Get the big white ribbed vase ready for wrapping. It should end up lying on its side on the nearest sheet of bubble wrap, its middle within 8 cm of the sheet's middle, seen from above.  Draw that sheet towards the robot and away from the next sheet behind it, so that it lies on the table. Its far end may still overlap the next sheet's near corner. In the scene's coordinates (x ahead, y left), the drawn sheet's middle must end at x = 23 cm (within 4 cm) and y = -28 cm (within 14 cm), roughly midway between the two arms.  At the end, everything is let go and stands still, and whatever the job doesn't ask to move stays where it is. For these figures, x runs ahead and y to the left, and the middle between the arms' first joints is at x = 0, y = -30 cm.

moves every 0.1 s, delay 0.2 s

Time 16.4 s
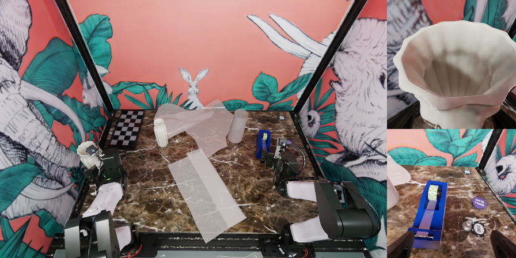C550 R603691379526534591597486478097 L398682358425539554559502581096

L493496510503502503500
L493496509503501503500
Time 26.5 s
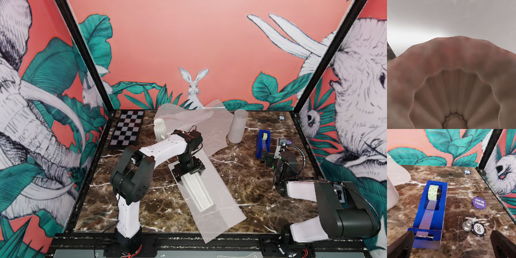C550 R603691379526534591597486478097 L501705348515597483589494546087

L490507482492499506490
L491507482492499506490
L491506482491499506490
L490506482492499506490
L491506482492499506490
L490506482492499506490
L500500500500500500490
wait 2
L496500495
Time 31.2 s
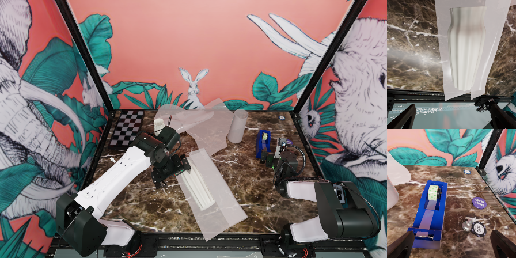C550 R603691379526534591597486478097 L489673334532595504586469541097

L498502493497500500500
L498503493497500500500
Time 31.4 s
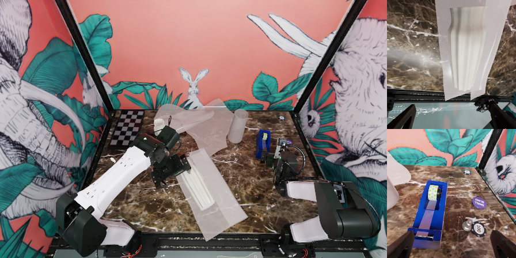C550 R603691379526534591597486478097 L489673334532595504586469541097

L498503493497500500500
L498502493497500500500
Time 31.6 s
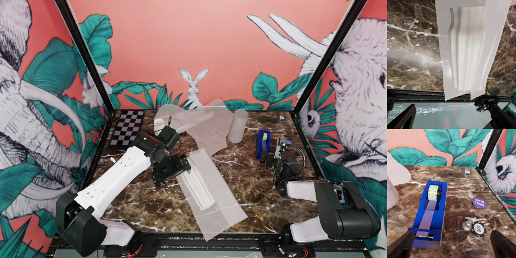C550 R603691379526534591597486478097 L489673334532595504586469541097

L498503493497500500500
L498502493497500500500
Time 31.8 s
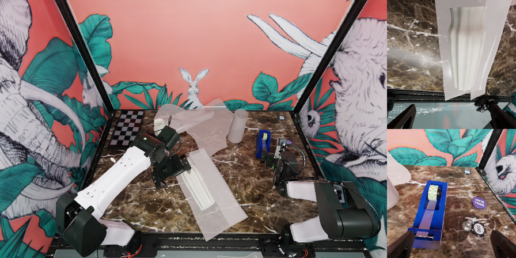C550 R603691379526534591597486478097 L489673334532595504586469541097

L498502493497500500500
L498503493497500500500
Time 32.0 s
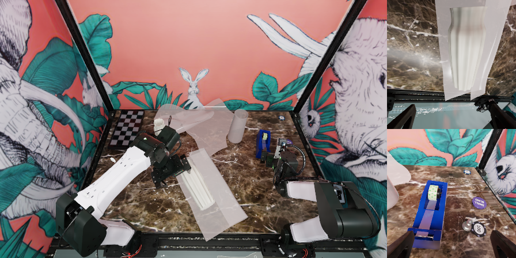C550 R603691379526534591597486478097 L489673334532595504586469541097

L498502493497500500500
L498503493497500500500
L498502493497500500500
done
